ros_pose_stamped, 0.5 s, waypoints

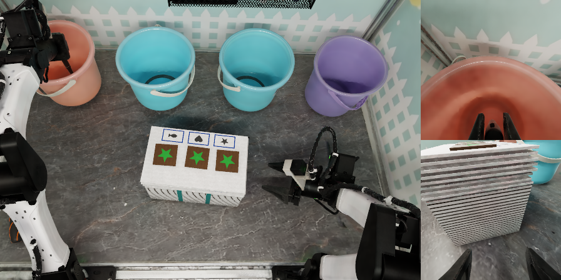R 258 -203 77, 32 91 -27, 94 -34 -2, 60. L 613 402 186, 78 13 -61, 17 -99 0, 16. Camera 3 -1 873, 42 -4 -91, -1 -100 5
right_pose: {position: {x: 0.2585, y: -0.2028, z: 0.0771}, orientation: {x: -0.656, y: -0.452, z: -0.490, w: 0.354}}
right_gripper: {position: 0.0600}
left_pose: {position: {x: 0.6134, y: 0.4018, z: 0.1857}, orientation: {x: -0.893, y: -0.075, z: -0.441, w: 0.038}}
left_gripper: {position: 0.0162}

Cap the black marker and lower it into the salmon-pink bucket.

right_pose: {position: {x: 0.2579, y: -0.2025, z: 0.0772}, orientation: {x: -0.658, y: -0.452, z: -0.488, w: 0.353}}
right_gripper: {position: 0.0601}
left_pose: {position: {x: 0.6175, y: 0.4005, z: 0.1439}, orientation: {x: -0.920, y: -0.070, z: -0.386, w: 0.030}}
left_gripper: {position: 0.0000}
